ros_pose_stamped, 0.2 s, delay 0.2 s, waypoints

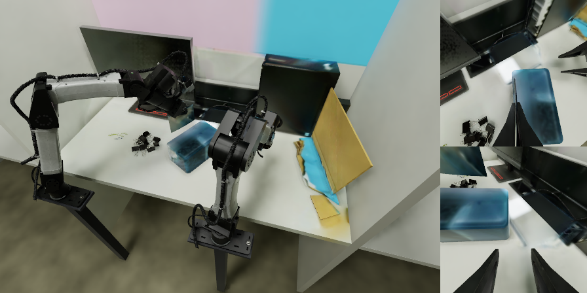R 376 -259 96, 46 71 -53, 86 -52 6, 50. L 366 -62 195, 55 -34 -76, -53 -85 0, 2. Camera -280 -387 767, 65 18 -74, 26 -96 0
right_pose: {position: {x: 0.3755, y: -0.2594, z: 0.0962}, orientation: {x: -0.754, y: -0.441, z: -0.435, w: 0.218}}
right_gripper: {position: 0.0498}
left_pose: {position: {x: 0.3660, y: -0.0617, z: 0.1947}, orientation: {x: 0.902, y: -0.258, z: 0.332, w: 0.095}}
left_gripper: {position: 0.0025}

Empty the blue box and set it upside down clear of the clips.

right_pose: {position: {x: 0.3549, y: -0.2679, z: 0.1017}, orientation: {x: -0.778, y: -0.444, z: -0.379, w: 0.232}}
right_gripper: {position: 0.0603}
left_pose: {position: {x: 0.3706, y: -0.0635, z: 0.2012}, orientation: {x: 0.903, y: -0.244, z: 0.342, w: 0.094}}
left_gripper: {position: 0.0000}
